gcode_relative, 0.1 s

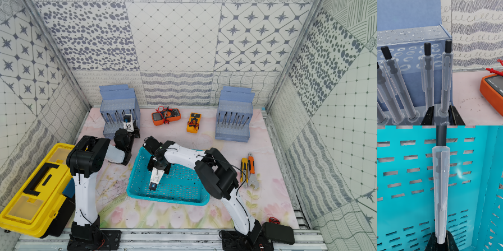R 292 88 24, 7 31 -95, 17 93 31, 9. L 556 240 86, 100 2 -9, 1 -100 -6, 18. Camera -115 -67 888, 63 0 -78, 0 -100 1

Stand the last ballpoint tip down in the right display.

T1 G91 G1 X0.3 Y-4.5 Z0.2 A-2.7 B0.9 C-1.9 S0.0
T2 G91 G1 X-6.1 Y-0.1 Z12.0 A0.0 B2.8 C0.1 S17.2
